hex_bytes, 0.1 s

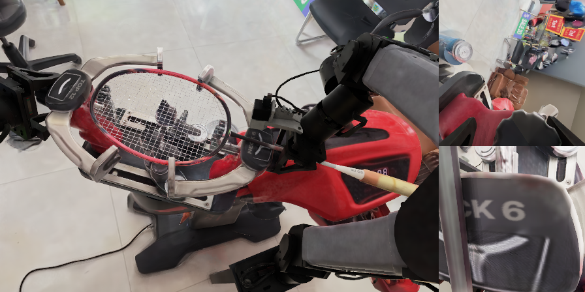R 201 451 229, -32 94 -16, 22 24 95, 58. L -253 470 338, 53 40 75, 7 -90 42, 81. Camera 1479, 15 87 47, 99 -17 0

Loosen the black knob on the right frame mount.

8008008008008008007608008058008087FF7F932E
